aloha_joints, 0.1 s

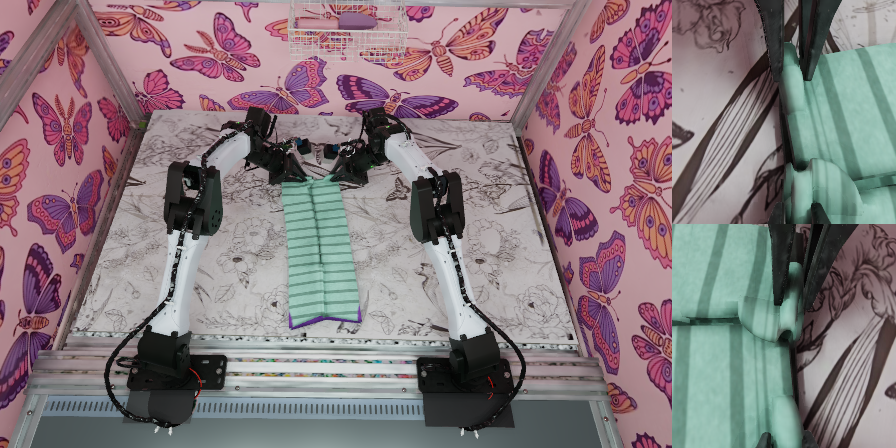R joints 17 156 139 -54 -45 -76, 517 -21 24, 1 74 -67, 98 12 14, 12. L joints -13 150 128 -52 45 68, 511 65 25, 3 -74 -67, -100 -5 1, 11. Camera -183 -13 926, 52 -1 -86, 1 -100 2
[-0.224, 2.626, 2.234, -0.903, 0.789, 1.185, 0.12, 0.301, 2.727, 2.434, -0.943, -0.780, -1.321, 0.13]

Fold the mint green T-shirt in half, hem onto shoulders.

[-0.224, 2.626, 2.234, -0.903, 0.789, 1.185, 0.00, 0.302, 2.733, 2.444, -0.939, -0.781, -1.320, 0.00]
